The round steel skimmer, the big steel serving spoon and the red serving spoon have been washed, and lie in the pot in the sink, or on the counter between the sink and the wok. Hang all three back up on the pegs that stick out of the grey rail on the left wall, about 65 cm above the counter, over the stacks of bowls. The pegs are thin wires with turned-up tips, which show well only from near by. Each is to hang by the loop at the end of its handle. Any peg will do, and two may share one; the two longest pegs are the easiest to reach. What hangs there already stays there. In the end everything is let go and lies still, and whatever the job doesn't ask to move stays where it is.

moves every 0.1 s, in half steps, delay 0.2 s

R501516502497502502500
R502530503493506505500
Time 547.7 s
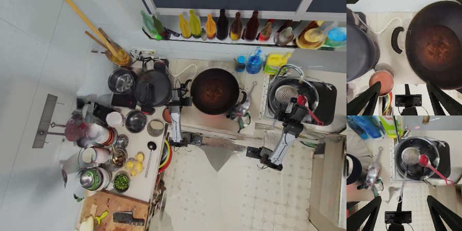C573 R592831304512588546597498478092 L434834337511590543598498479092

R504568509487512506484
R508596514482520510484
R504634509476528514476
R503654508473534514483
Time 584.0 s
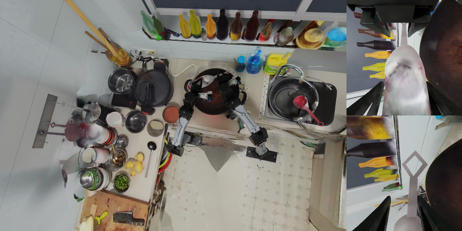C573 R495820373478529593497595470055 L465820360541529586497595469081

R507500471 L498484497
R529498448495496489500 L479476498507494495490
R553496426492490481500 L462468498510490490490
R599506426488480462500 L415448494520476479490
R629522434483470444500 L377436491527466472490
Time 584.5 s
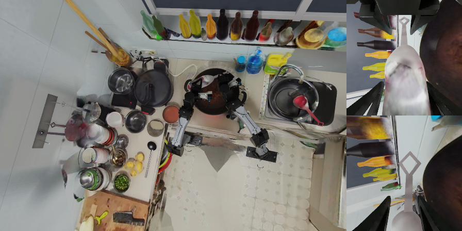C573 R496821369478532592500594467055 L464820360540529587497595470081

R668552451478464430500 L345440481528456463490
R676574455475456422500 L333444478530454459490
R668586451474448421500 L327454472531454457490
R660586447473442423500 L325460469532454455490
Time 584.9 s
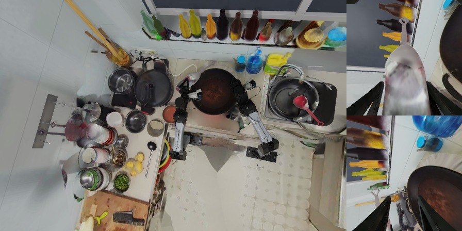C573 R520823358479549585527586457055 L441807359521507598516598490081

R655582443477440428500 L328468464532456455490
R653576439479438434500 L329474458532458455490
R649572437479438439495 L329478451535462456490
R645570435482438442495 L327478445538462456490
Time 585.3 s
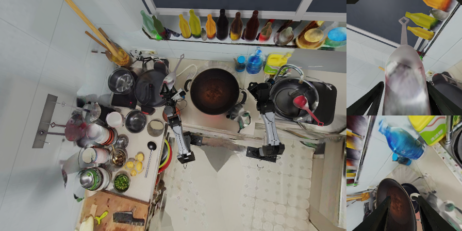C573 R551835350485570570563561452055 L408796353487481597533592522081

R642568435482438447500 L325488442536466458490
R640570431481438448500 L324498440536468458490
R640570431480436453500 L323500428540470460490
R640576431476436456500 L327496421544472465490
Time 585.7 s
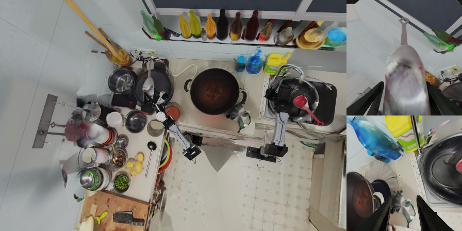C573 R579844340491581557586535464051 L377787341457463582536576554081

R643580432477436460500 L330492407546474468490
R643570432480434460500 L331482398549474473490
R645562425484432463500 L337472385556474478490
R647556424484432463500 L341472377556474483490
